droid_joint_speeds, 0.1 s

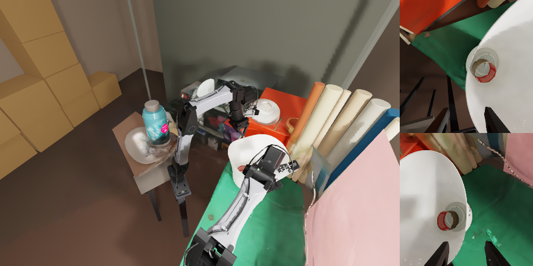R joints 30 76 77 -50 4 35, 314 -53 257, 60 28 -75, 1 -94 -34, 44. L joints 8 102 110 -88 17 6, 354 234 238, 20 -25 -95, -1 -97 26, 44. Camera -91 -337 888, 26 68 -69, 93 -36 0

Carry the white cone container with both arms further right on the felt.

[-0.03, 0.18, -0.16, 0.33, -0.02, -0.03, 0.51, -0.09, -0.11, -0.59, 0.51, -0.02, -0.11, 0.51]
